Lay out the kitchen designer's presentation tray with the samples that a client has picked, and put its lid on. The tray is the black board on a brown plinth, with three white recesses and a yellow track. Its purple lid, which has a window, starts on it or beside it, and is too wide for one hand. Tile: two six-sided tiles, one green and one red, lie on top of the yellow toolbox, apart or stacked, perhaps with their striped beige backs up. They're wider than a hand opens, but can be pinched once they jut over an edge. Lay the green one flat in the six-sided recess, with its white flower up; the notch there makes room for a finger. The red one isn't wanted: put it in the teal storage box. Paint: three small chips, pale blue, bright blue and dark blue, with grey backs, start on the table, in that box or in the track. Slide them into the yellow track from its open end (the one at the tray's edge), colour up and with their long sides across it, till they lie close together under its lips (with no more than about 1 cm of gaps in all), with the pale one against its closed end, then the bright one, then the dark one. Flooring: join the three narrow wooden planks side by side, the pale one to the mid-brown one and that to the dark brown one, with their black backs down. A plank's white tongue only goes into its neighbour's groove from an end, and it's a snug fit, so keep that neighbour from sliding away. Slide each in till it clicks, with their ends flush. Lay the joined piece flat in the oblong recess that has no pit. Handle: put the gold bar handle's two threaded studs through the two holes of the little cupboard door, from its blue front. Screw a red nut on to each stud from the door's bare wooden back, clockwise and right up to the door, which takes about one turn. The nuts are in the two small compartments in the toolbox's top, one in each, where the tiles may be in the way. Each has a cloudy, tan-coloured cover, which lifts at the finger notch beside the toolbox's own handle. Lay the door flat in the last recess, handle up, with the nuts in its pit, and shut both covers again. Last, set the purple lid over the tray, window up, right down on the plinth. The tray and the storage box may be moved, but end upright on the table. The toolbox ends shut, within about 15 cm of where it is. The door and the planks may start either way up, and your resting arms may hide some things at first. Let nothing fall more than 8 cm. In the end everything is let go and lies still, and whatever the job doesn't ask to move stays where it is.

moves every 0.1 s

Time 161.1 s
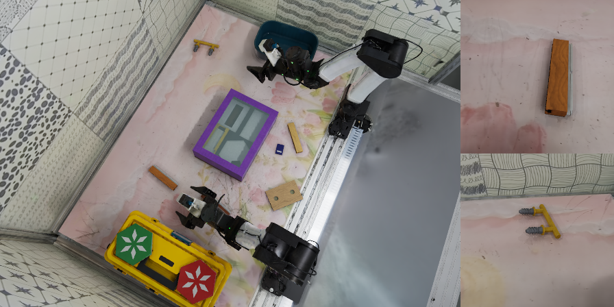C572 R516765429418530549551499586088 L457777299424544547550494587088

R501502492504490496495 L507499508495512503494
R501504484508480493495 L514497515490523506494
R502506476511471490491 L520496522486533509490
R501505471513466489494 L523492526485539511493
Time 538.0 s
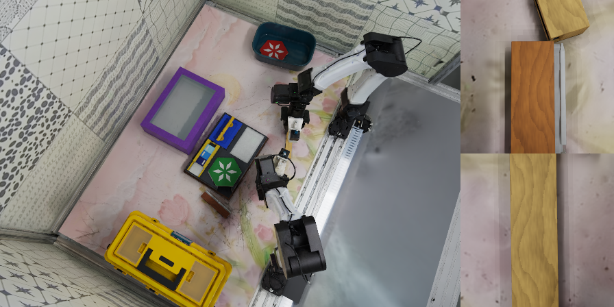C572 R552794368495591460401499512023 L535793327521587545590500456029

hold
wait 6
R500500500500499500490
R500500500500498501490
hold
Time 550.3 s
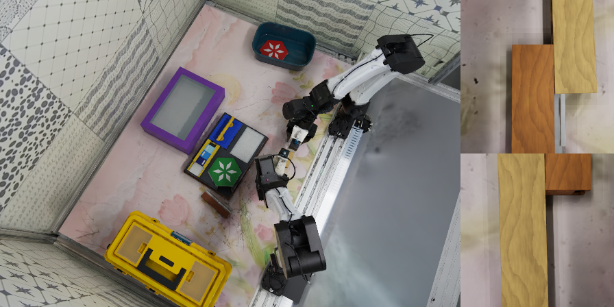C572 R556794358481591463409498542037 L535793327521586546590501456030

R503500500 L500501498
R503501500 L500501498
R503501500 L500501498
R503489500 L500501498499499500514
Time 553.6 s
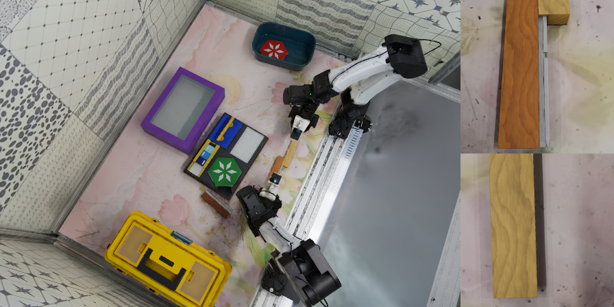C572 R558793367483591461409501542020 L531792313529571563590502456015

R496501500 L499502500
R497501500 L500503499
R498501500 L500502499
R498500500
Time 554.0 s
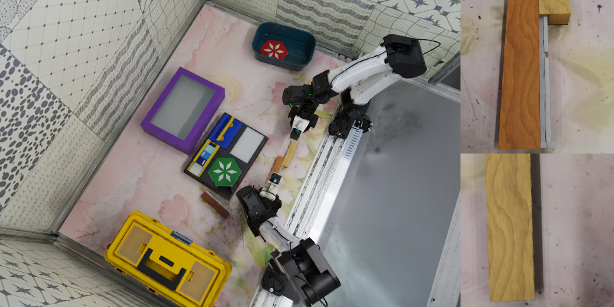C572 R558794367483591461409501542020 L531793313530571563590501456015

hold
hold
R496500494
R493500488
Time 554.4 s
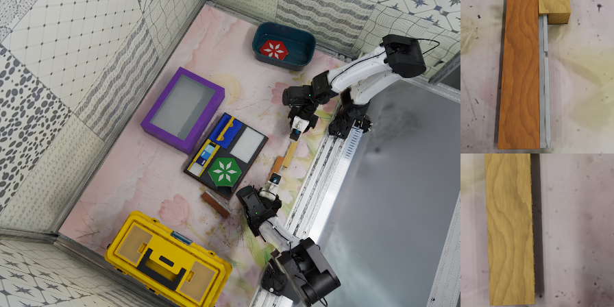C572 R558794365484591461409502542020 L531793313530572563590501456015

R490500484
R486498485
R484497485501503502500
R483497485501504502500
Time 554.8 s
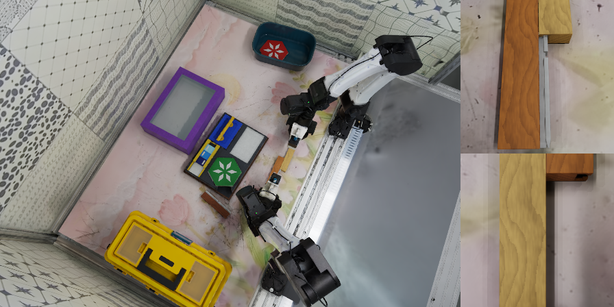C572 R556795360485591460409503540020 L531793313530572563590501456015

R483497485501504502500
R482497485501504502500
R483497485501503502500
R483497485501503503500
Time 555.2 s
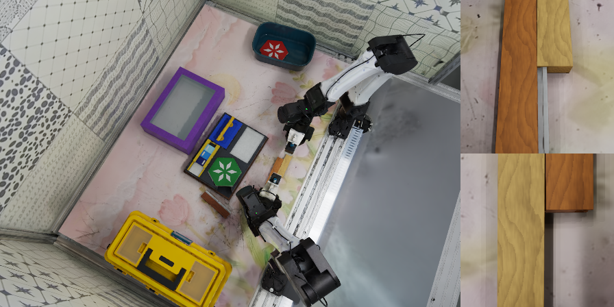C572 R553795354486591461409503541020 L531793312530572563590501456015

R482497483501503503500
R482498482501502503500
R481498481500502503500
R481498482500502503500
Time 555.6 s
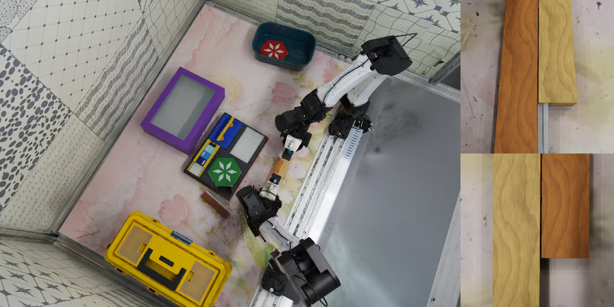C572 R550795348486591462409503541020 L531793312530572563590501457015

R485498488500502503500
R488498493500502503500
R491498497500502503500
R491498498500502503500
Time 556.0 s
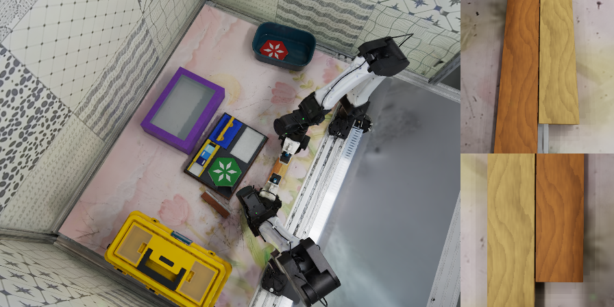C572 R549795346485591462410503543020 L531793312530572563590501457015

R491498498500501503500
R491498498500501503500
R492498498500501503500
R492498498500501503500
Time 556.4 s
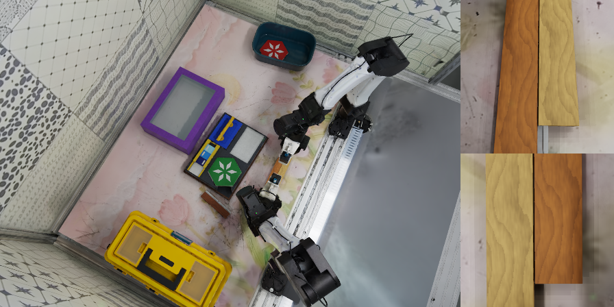C572 R549795346485591462410503543020 L531793312530572563590501457015

R493498499500500503500
R492498496500500503495 L500500502500500500491
R493498494500500502495 L501501503500501500491
R493498492500501502493 L500501503
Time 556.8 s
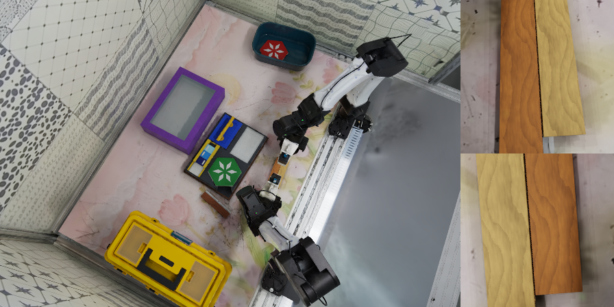C572 R547795345483591462410501543015 L531793312530572562590500457003

R495498491500501501495 L500500503
R495498491499501501495 L500499503
R495498491 L500499503
R495498492 L500498503
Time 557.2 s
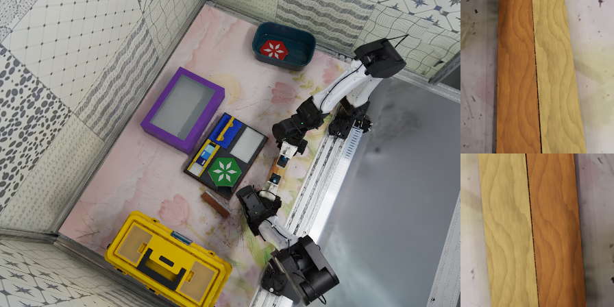C572 R546795343482591463410501544009 L531794312530572562590500457003

R496498491499502500500 L500499502
R496498492 L500498503
R496498492 L500499502
R496498492 L500499502
